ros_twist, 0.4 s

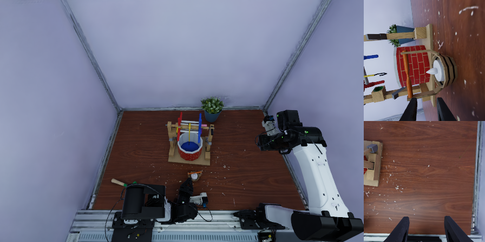R 266 -313 268, 40 0 -92, 2 -100 0, 49. L 168 34 53, 93 -28 -24, -22 9 -97, 28. Camera -104 50 895, 64 3 -77, 1 -100 -3

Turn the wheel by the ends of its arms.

right_twist: {linear: {x: 0.000, y: 0.000, z: 0.000}, angular: {x: 0.00, y: 0.00, z: 0.00}}
right_gripper: {position: 0.050}
left_twist: {linear: {x: 0.001, y: 0.000, z: 0.000}, angular: {x: 0.00, y: 0.01, z: -0.01}}
left_gripper: {position: 0.027}
